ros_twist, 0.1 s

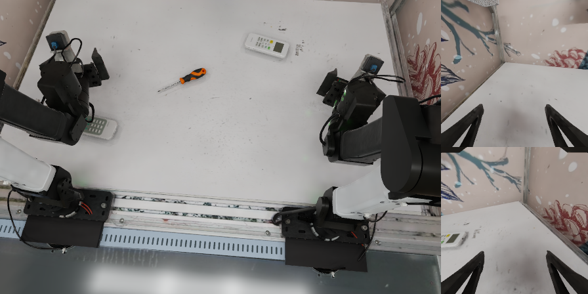R 354 -367 99, 91 -31 -26, -34 -94 -4, 93. L 356 340 117, 93 32 -17, 32 -95 -5, 93. Camera -112 -70 700, 39 3 -92, 8 -100 0

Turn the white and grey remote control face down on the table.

right_twist: {linear: {x: 0.000, y: 0.000, z: 0.000}, angular: {x: 0.00, y: 0.00, z: 0.00}}
right_gripper: {position: 0.093}
left_twist: {linear: {x: -0.051, y: -0.007, z: -0.028}, angular: {x: -0.39, y: 0.35, z: 0.33}}
left_gripper: {position: 0.078}
